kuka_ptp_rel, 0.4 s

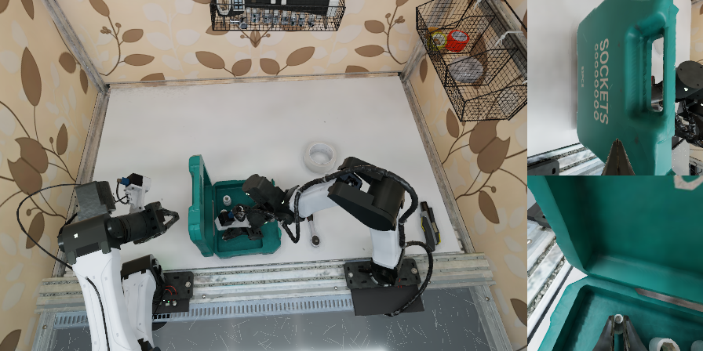R joints 59 112 48 18 -40 -34, 126 112 33, -27 79 -55, 94 33 1, 8. L joints 16 33 46 -82 43 -4, 123 223 200, 45 -58 -68, 3 -75 66, 0. Camera -175 31 917, 49 -3 -87, -6 -100 0

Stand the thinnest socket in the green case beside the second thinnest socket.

R: PTP_REL {A1 0.11, A2 -0.13, A3 -0.31, A4 0.42, A5 0.24, A6 0.09}
R: GRIP(2.7)
